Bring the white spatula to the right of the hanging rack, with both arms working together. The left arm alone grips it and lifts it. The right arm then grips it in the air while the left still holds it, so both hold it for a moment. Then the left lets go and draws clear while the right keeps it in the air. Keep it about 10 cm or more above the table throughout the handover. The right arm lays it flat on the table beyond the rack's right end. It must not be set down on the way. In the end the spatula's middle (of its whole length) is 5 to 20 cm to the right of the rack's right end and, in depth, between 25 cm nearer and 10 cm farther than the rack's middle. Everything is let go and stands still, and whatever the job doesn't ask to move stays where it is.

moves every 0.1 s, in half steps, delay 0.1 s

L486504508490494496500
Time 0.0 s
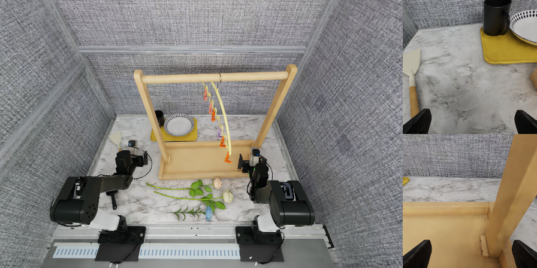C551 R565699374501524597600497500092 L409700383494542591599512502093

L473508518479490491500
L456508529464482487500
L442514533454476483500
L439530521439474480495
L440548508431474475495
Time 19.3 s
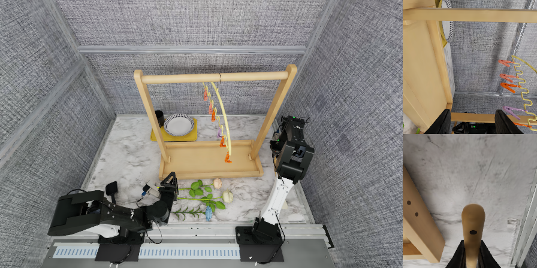C551 R603712373495599486599504490014 L466683336514504599499400504050

R503566481483480496490
R497554482484486498490
R494546481486488502490
R493538483486490502490
R492532486488492503490
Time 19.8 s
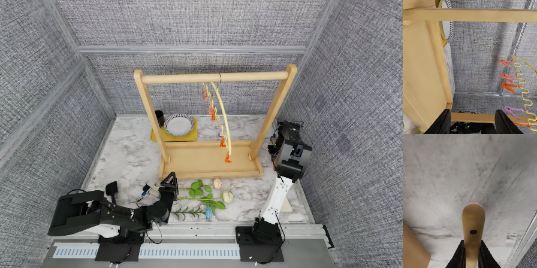C551 R604718373499599483600501495014 L466683336514504599499400504050

R493530488488492503490
R491528489488492503490
R491528489488492503490
R491528489488492503490
R494524490491492504490
R496512491493496503490
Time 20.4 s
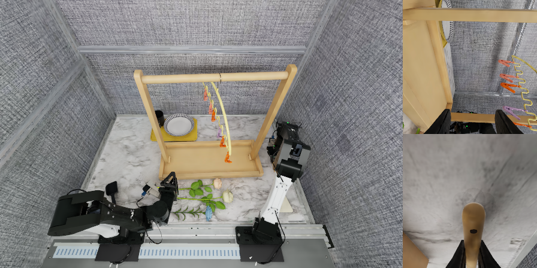C551 R603722372498598479600501497014 L466683336514504599499400504050

R500502494
R498498496
R499496498
R499496498
R499496498
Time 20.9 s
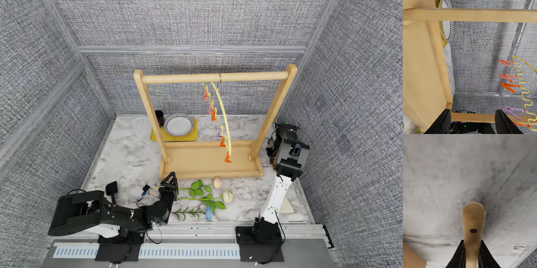C551 R603723371499598478600501499014 L466683336514504599499400504050

R499496498
R497496499
R497494499
R499496498
R499496498
R498498496
R498498496
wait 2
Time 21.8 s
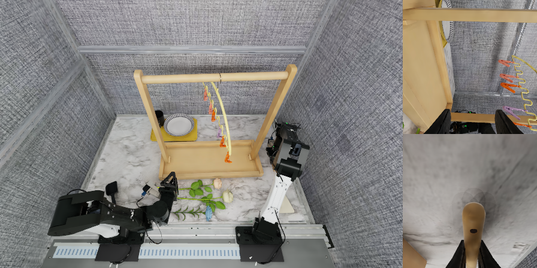C551 R603722371498597478600501499014 L466683336514504599499400504050

hold
hold
R500500500500500500522
R500500500500500500522
R500500500502500499519
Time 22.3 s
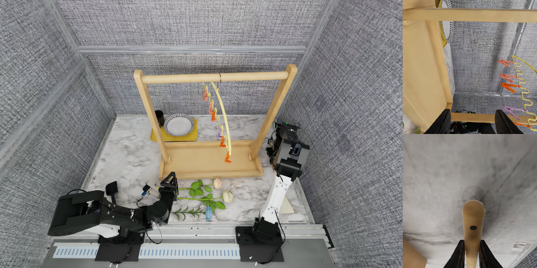C551 R603722371498597477600502499026 L466683336514504599499400504050

hold
hold
hold
R501466502510500498514
R502430499517500499514
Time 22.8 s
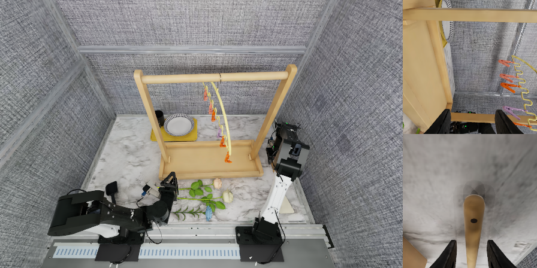C551 R603722371498597477600502499039 L466683336514504599499400504050

R501396497523500499508
R502368499528500499500
R500400496520498500500
R498442494510498504500
R495478498504498505500
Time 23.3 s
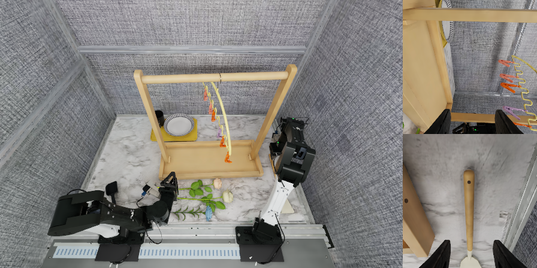C551 R604707370501599488600499498049 L466683336514504599499400504050

R496486500504498505500
R499488503
R499488503
R499488503
R501488502
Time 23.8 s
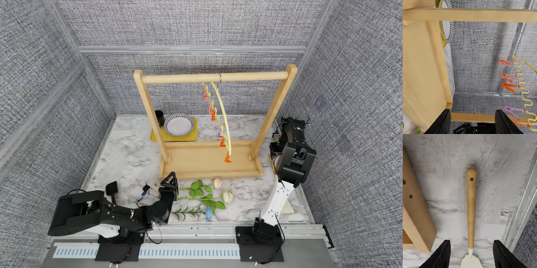C551 R603706370499599488600501499049 L466683336514504599499400505050

R501488502
R502488504
R502490504
R502492504
R501496502
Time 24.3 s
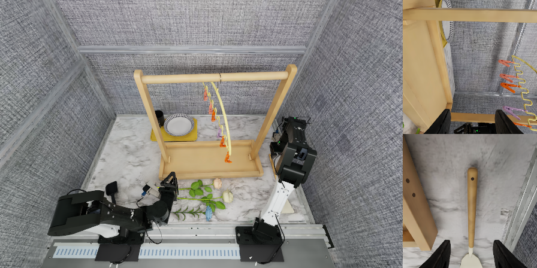C551 R603705370498599489600502499049 L466683336514504599499400505050

hold
hold
hold
hold
hold
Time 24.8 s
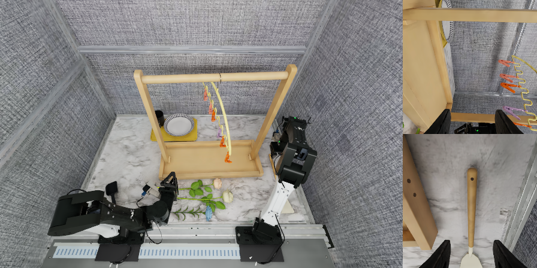C551 R603705370498599490600502499049 L466683336514504599499400505050

hold
hold
hold
hold
hold
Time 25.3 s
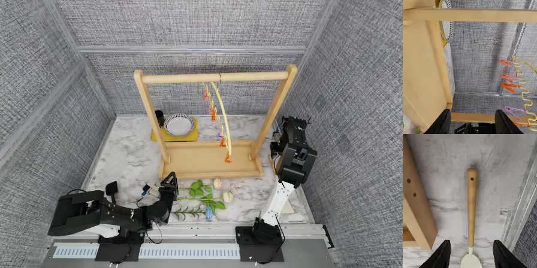C551 R603705370498599490600502499049 L466683336514504599499400505050

hold
hold
hold
hold
hold
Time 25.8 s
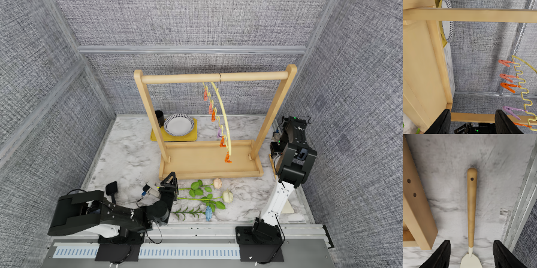C551 R603705370498599490600502499049 L466683336514504599499400505050

done
